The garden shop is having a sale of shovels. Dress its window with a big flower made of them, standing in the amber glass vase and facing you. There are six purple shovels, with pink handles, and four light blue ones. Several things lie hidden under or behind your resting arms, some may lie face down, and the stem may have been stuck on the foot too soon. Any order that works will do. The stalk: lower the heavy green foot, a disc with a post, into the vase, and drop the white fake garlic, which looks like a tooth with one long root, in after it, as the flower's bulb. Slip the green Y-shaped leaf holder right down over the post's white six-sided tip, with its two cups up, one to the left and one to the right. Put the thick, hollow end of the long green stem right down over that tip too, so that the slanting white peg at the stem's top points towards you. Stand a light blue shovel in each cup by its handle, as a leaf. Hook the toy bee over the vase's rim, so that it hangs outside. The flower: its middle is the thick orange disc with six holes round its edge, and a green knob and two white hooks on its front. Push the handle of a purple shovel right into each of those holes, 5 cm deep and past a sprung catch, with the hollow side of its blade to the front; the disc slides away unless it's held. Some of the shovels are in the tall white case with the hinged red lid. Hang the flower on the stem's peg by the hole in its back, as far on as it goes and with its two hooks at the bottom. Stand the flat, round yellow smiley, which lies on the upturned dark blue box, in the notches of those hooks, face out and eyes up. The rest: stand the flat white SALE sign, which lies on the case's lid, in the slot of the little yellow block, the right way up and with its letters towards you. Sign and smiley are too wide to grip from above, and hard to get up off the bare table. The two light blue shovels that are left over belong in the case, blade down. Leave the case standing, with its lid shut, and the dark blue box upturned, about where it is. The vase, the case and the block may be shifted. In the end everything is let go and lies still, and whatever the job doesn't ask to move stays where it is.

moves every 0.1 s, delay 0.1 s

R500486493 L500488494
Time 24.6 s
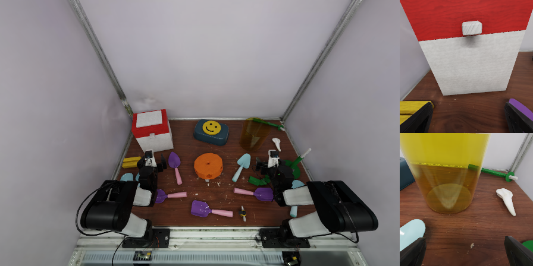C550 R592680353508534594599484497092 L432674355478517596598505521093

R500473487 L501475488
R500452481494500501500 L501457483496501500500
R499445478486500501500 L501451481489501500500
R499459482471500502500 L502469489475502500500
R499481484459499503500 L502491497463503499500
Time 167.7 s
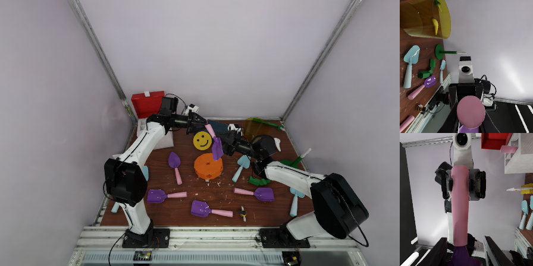C550 R518620345404485525485599504042 L510621362598520501520402502024

R492491509502503500500
R492491510502503500500
R491491509502503500500
R493492507
R496492506
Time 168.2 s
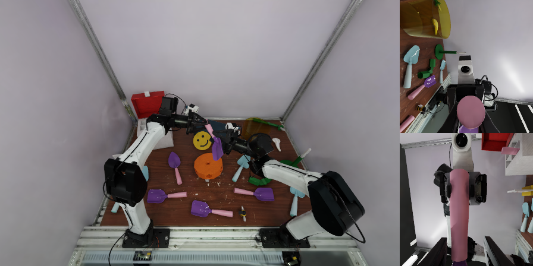C550 R515619347405485527485599504042 L510621362598520500520402502024

R498493504
R498493504
R498493504
R498493504
R499494503
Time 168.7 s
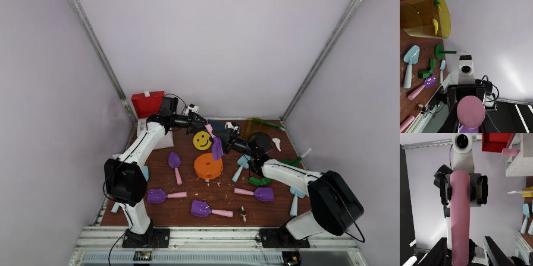C550 R514618347405485527485599504042 L510621362598520501520402502024

R500497503
R501499502
R501499502
hold
hold
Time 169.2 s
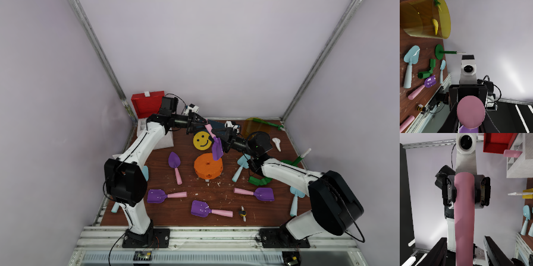C550 R514617348405485528486599506042 L510621362598520501520402502024

R501499500500500501460
R501500500500500500460
R501500500500500500480
R501500499500500500482
R500500499500499500482
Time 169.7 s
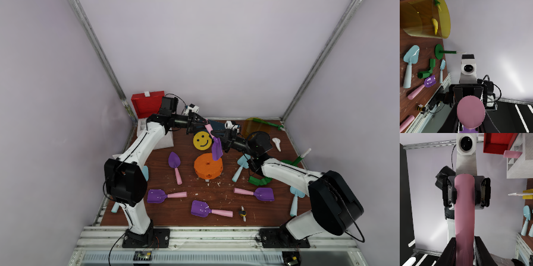C550 R514617348405485528486599506018 L510621361598520500520402502024

R500500499500499500482
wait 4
L500501501500500500520
L500501501500500500520
L500501501500500500517
hold
hold
hold
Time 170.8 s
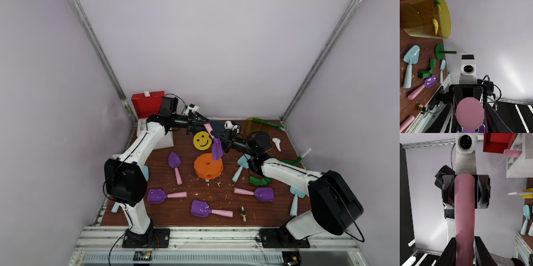C550 R514618348405485527486599505018 L510621362598520501520402502042

L492499501
L484497501
L477496501
L475492501
L477493500
L483497498500502498500
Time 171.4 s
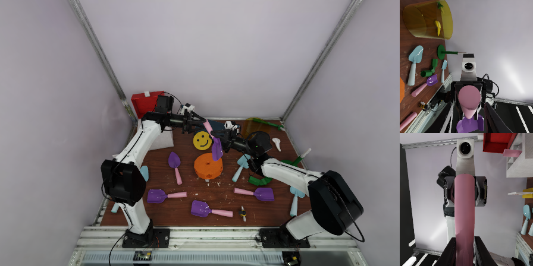C550 R514618348405485527486599505018 L506621362598521502521402503042

L487500499499503498500
L488502500499503498500
L488500501500502498500
L488501501
L488501502499502498500
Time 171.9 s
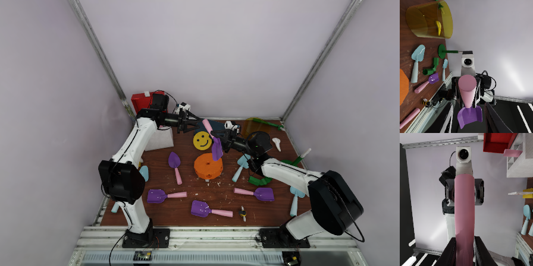C550 R514617348405485527486599505018 L501619361598522502521402501042

L491499502499502498500
L493500503499502498500
L496503501498502498500
L497503502498502497500
L497502503499502497500
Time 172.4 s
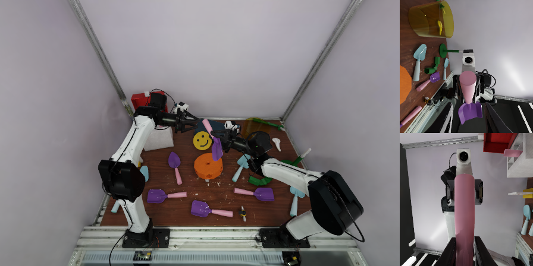C550 R514617348405485527486599505018 L498618361597522502522403501042

L497502503499501497500
L497501503
L499500501
hold
hold
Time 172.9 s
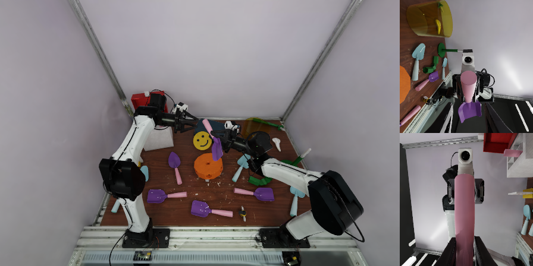C550 R514617348405485527486599505018 L497619361598520500520402502042

L500502501
L500502501
L500503501
L500503501
L500502500
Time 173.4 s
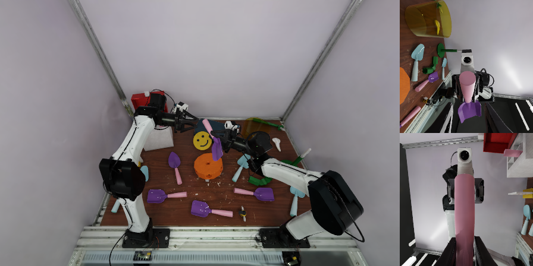C550 R514617348405485527486599505018 L497619361598520500520402501042

hold
hold
hold
R513501504500503497490 L486502502497495502507
R526502509501505493490 L471505503494490504507
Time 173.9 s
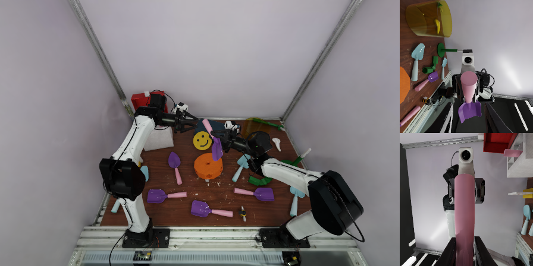C550 R514617348405485527486599505018 L497619361598520500520402502044

R549506510499509485490 L447510502489481507500
R566507507498511479490 L431510497486474510500
R558513495495511474490 L425507488485471511500
R540526485489509470490 L426506483484470511500
R507542477484506466490 L431513478482470510500
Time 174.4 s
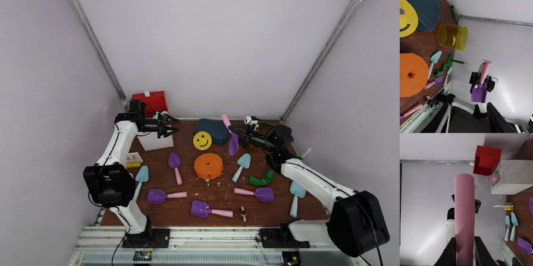C550 R534615353409501542504600507018 L473626363593528524522406525049

R488553473481504463490 L434521476479469510500
R473560468483503460490 L437526472477469508500
R470562465486502457490 L439527470477469507500
R471559464492502456490 L443528466477468506500
R475557466497501455490 L446529464477468505500
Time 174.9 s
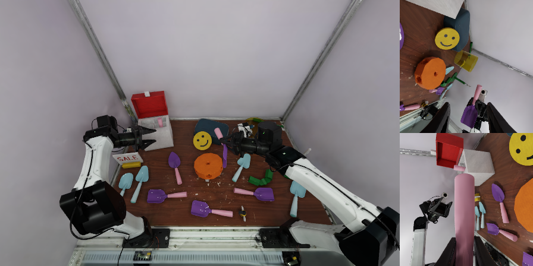C550 R522625341418541539543590495018 L445635353575544549511418556049

R482552468503500455490 L450530461477468504500
R488546472507499456490 L452531460477468503500
R492539478512498457490 L455533458477467502500
R494536483514496459490 L458534457477467500500
R495535489517495460490 L462534455478467500500
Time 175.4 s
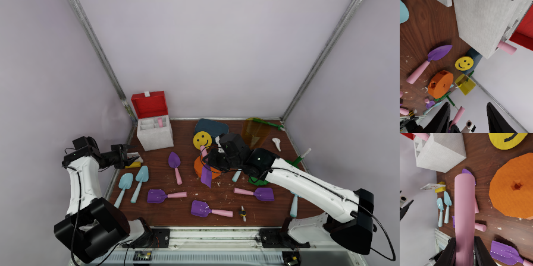C550 R504639327442573536579560505018 L425647338551560562483436575049

R495534493518493460490 L463534455478467499500
R492536498519491461490 L466534455479466499500
R490536503520490462490 L468534455479466499500
R487545512520489462490 L471533454480465498500
R485551518519488462490 L471532453481465498500
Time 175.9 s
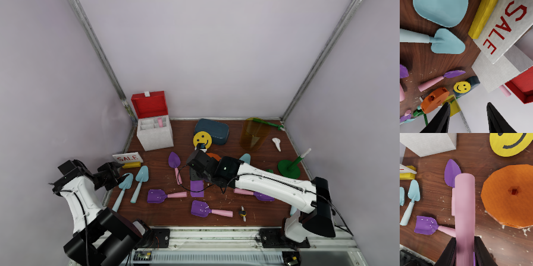C550 R492653322469583547594520527018 L412660321527573562447458573049

R487555525516488465490 L473532452481464498500
R491556527514489468490 L475532452481464497500
R497545526511491475490 L478531452482463497500
R498535524509493481490 L480531452482463497500
R500527520507495486490 L482530451483462497500
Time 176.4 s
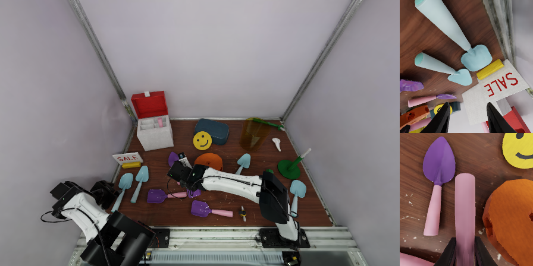C550 R483677328491583555589482542018 L404673304506584554416475548049

R501525517506497489490 L483528451484462497500
R505528514505499491490 L486523457486467498500
R508531511504500493490 L489518464487472499500
R509529507503500494490 L493510476490482500500
R512530504502501494490 L496505484493489501500
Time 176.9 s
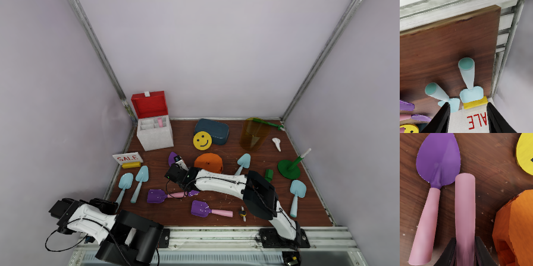C550 R479687332493581558585475545018 L399683291492591540402485513049

R513529503502501494490 L498501489495494501500
R514527502501501493490 L500501491495496501500
R514521502501501493490 L501500492495497501500
R514515502501501493490 L501500492496498501500
R515512502501502493490 L502500494497499500500
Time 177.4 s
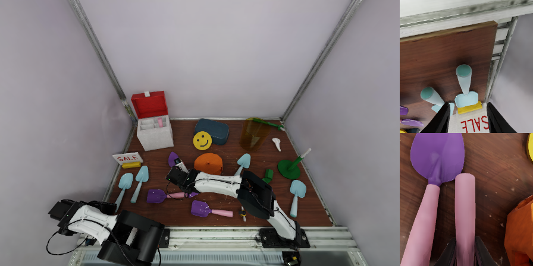C550 R479693333492580559585475546018 L398683289488592538402484507049

R516512501501502493490 L503501496
R516513501501502493490 L503502497
R517512501501502493490 L503501498
R516512500500501493490 L502501499
R514512499500501493490
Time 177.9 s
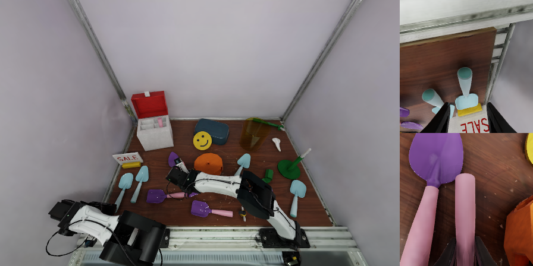C550 R479693333493580560586474545018 L398683288487593535401484506049

R513511499499501494490
R512511498498501494490
R511511497498500495490
R511511497498500495490
R510511497498500495490
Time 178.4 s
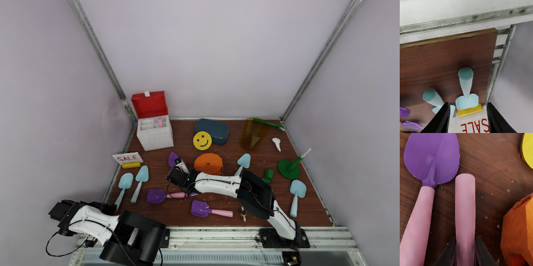C550 R480693334494579561585472544018 L398683288488593535401485506049

R510511497498500495490
R510511497497500495490
R510511497497500495490
R506507498498500497490 L499508503499500500500
R502504499499500499490 L499517506
R502504499499500499520 L497528510498499500500
R503504499498500499520 L493534514
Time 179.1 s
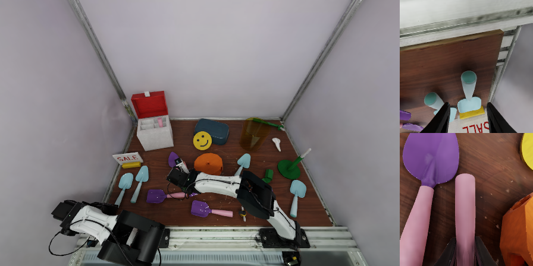C550 R480693334494579562585472544019 L400687288490593534401487508049

R503494491498500499517 L488530514499498502500
R500479483 L485524513500497504500
R500465479 L483511510501497506500
R500454479500500503500 L489504507501497505500
R498446480501500505500 L490498505501498504500
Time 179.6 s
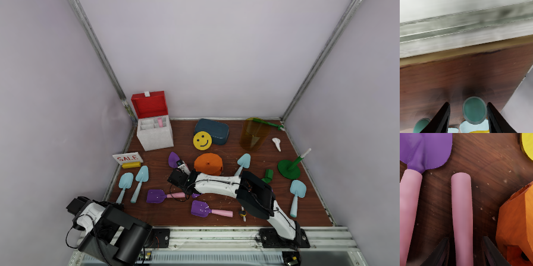C550 R484695331500580560583467544037 L399698291492594532401489508049

R497446485502501507500 L493498504501498503500
R496449491502501507500 L495498503
R495453495502501507500 L495498503
R493455497502500508500 L497499502
R492455498502500509500 L498499502
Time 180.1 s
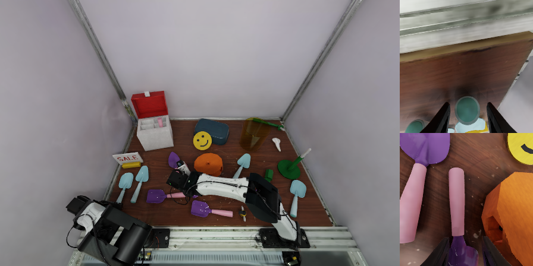C550 R486688327502581559582465545037 L397698292489594533401486507049

R491454498502500509500 L498499501
R490455498502500509500
R490455499502500510500
R491456498502500510500
R491459499502500510500
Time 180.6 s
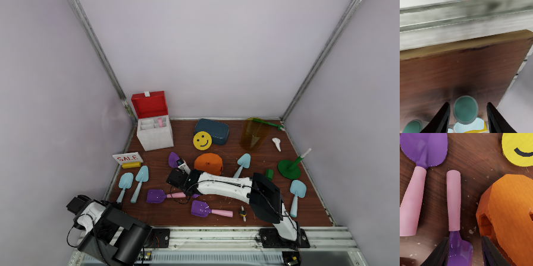C550 R487684327503581559582465545037 L397698292489594533401486506049

R489462499502500510500
R489464499502500509500
R488465499502500510500
R488466499503500510500
R489467499502500510500
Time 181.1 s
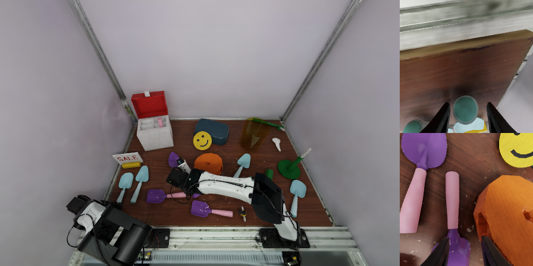C550 R487682327502581559582465545037 L397698292489594533401486506049

R489470499502500509500
R491478499502500507500
R495492497
R499504497
R500507498
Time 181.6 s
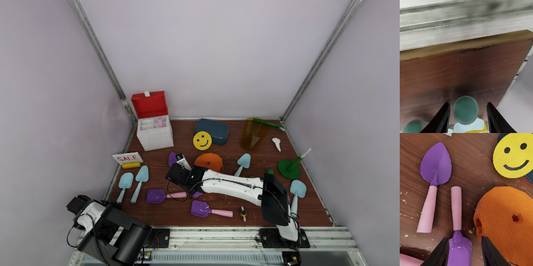C550 R484672327495579561586472543037 L397698292489594533401486506049

R501507499
R501507499
R501507499
R501507499
R501507500
R501506499
R500505500
R500504500
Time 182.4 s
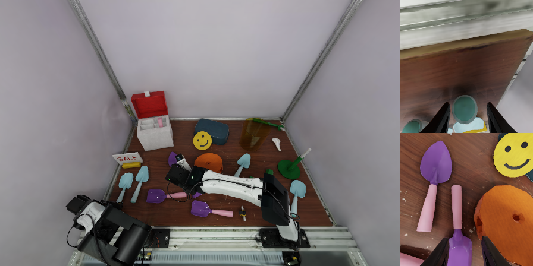C550 R485672327495579561585471543037 L397698292488594533401486506049

R500504500
R500504500
R499503500
R499502500
R499502500
hold
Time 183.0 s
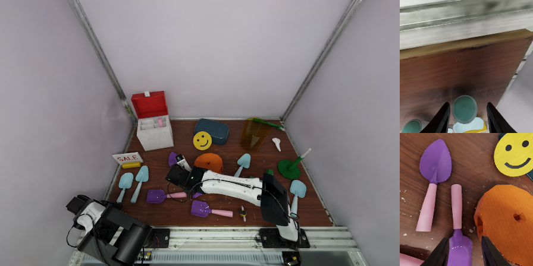C550 R485673327496579561585471543037 L397698292488594533401486506049

hold
L500500500500500500460
L501500500500500500460
L501500500500500500470
L501500500500500500477
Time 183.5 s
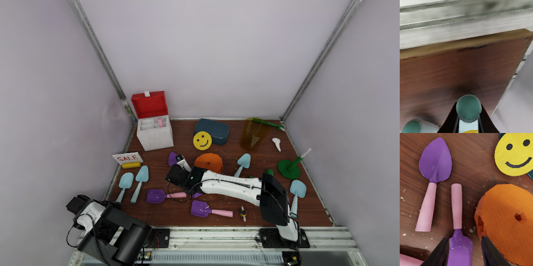C550 R485674327496579561585471543037 L397698292488594533401486506024

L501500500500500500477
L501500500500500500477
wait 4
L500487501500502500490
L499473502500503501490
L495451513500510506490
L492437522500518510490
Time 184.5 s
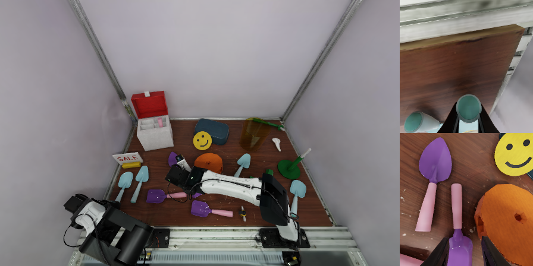C550 R485674327496579561585471543037 L396693293488593533401485507024

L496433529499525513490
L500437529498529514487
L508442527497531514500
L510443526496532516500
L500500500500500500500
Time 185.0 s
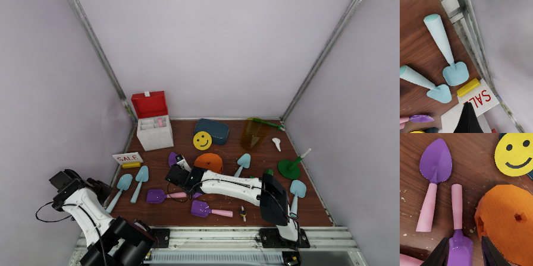C550 R485673327496579561585471543037 L393665306481589541414465538000

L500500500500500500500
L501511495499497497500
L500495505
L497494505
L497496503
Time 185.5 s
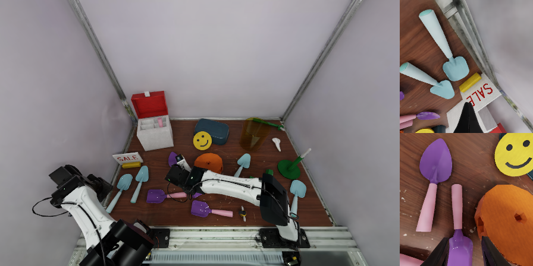C550 R485673327496579561585471543037 L394664307482590541416464542000

L497495503
L493506493500497501540
L490516482499493500540
L489535465496488498529
L491551451494484497500
L496550453494486497500
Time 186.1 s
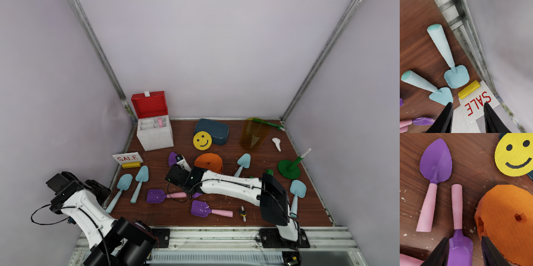C550 R485673327496579561585471543037 L392667302480590539413465536041

L498541460495488499500
L496522478497494501500
L496511489498498502500
L496505496
L498505497
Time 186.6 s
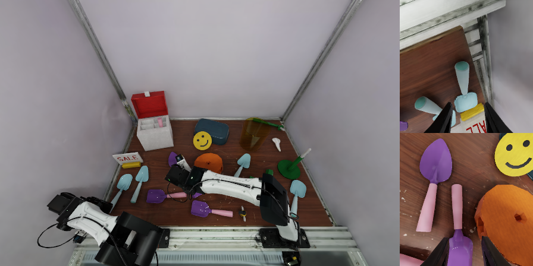C550 R485673327496579561585471543037 L392681289479593531407471524043

L499505496
L499506496
L500506496
L501505497
L501503498
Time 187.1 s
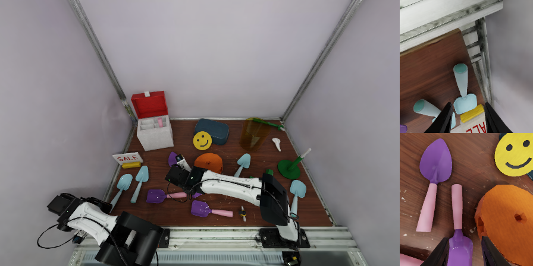C550 R485673327496579561585471543037 L392681288478593530408470524043

hold
hold
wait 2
L501507498500499499500
L502513495500498498500
L500521498
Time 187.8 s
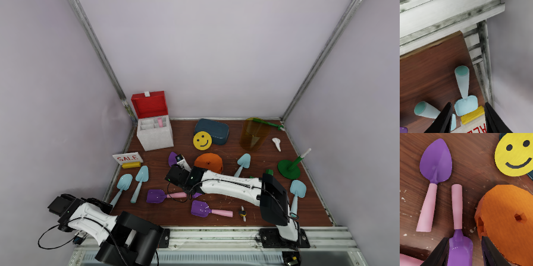C550 R485673327496579561585471543037 L392682288478593530408470524043

L497524503
L493523508
L491519509
L490514510
L491508509502499503500
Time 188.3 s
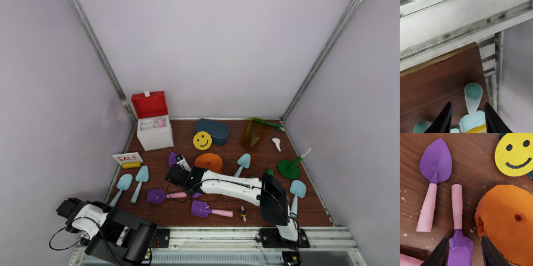C550 R485673327496579561585471543037 L392693287481594528406475523043

L492506508
L493505507
L495507506
L497508506
L497508506
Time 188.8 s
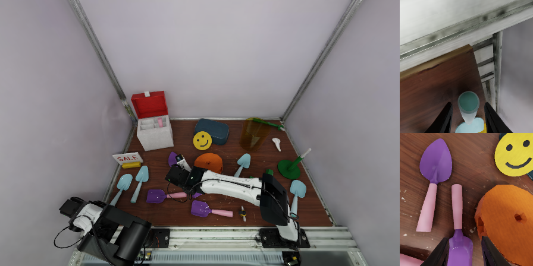C550 R485673327496579561585471543037 L390697289479594529407472523043

L497507507
L497504506
L498502505
L500501503
L501501503
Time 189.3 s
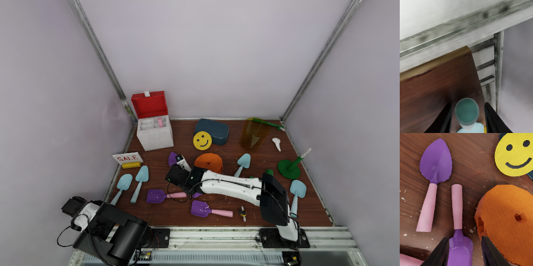C550 R485673327496579561585471543037 L389699290479593529407472523043

L502501503
L502501503
L502501502
L502501501
L502501500
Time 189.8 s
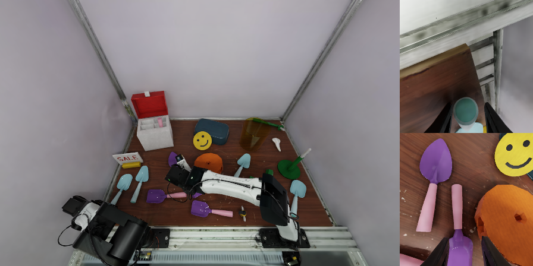C550 R485673327496579561585471543037 L389699290478593529407471522043

L502501500500500499460
L502501500500500499460
L501500500500500499476
L501500500500500499476
L500500500500500499476
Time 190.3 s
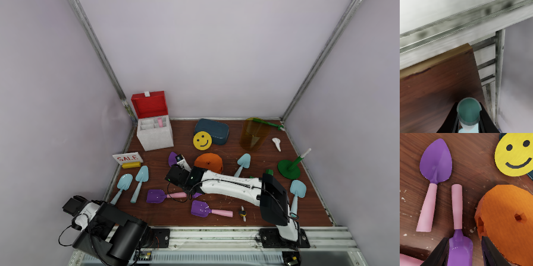C550 R485673327496579561585471543037 L389699290479593529407472522025

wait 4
L503486500
L507472500
L522453505
L532438510
L537438513501505504490
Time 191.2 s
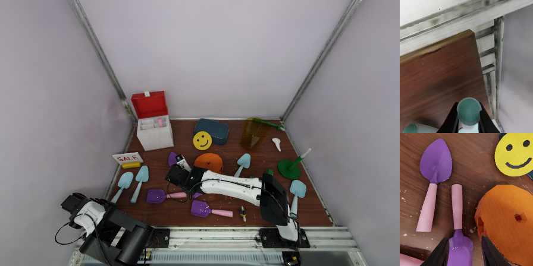C550 R485673327496579561585471543037 L392694291480594529406473523025

L537446511500508503490
L526459510499515505490
L514464512500521509490
L503465516502526514490
L499462521504531518490
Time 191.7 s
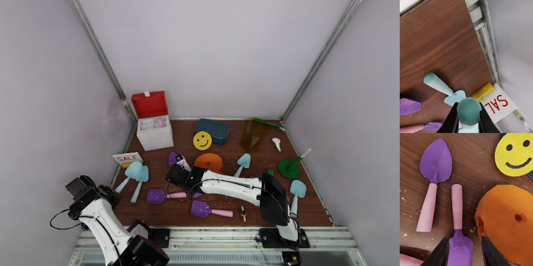C550 R485673327496579561585471543037 L403672298478591535415465540025

L497457527505534522490
L497455530506536523490
L497453533506536524490
L496453534507535525490
L496451537507535526490
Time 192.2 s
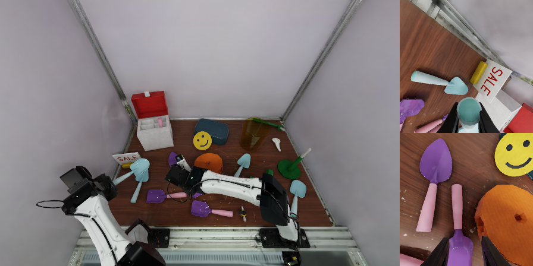C550 R485673327496579561585471543037 L401660307476585547446448567025

L495449539508535528490
L494446542509535529490
L494445544510534530490
L495444546511533531490
L496443548512533532490
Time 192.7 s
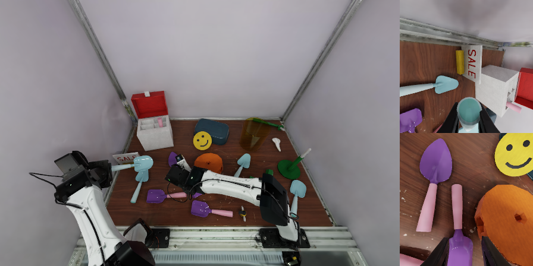C550 R485673327496579561585471543037 L400647320477577560492438578025

L497442551512532533490
L497440553513532533490
L499439557514531534490
L499439558515531534490
L502440561516530535490
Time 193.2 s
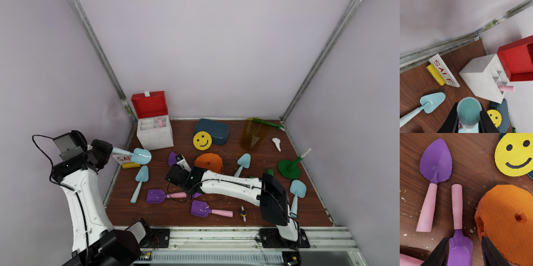C550 R485673327496579561585471543037 L398633339482566573540438567025

L504440564517529535490
L508441567519529535490
L510441569520528535490
L513443572521527536490
L517445575522527536490
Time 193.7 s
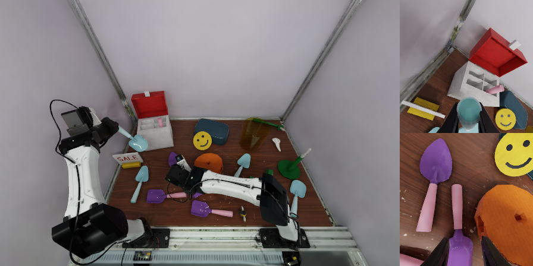C550 R485673327496579561585471543037 L400621365490553584579452539025

L523449577523526536490
L526452577524525535490
L529457572525523532490
L530459568525521530490
L523470548523515524490
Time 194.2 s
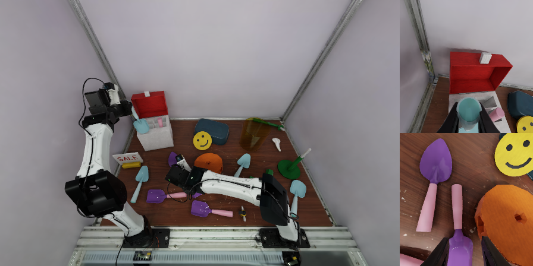C550 R485673327496579561585471543037 L409615396503539592598480505025

L517480532520510518490
L508481515516506512490
L503477508514504509490
L501475505512503506490
L500475505512502506490
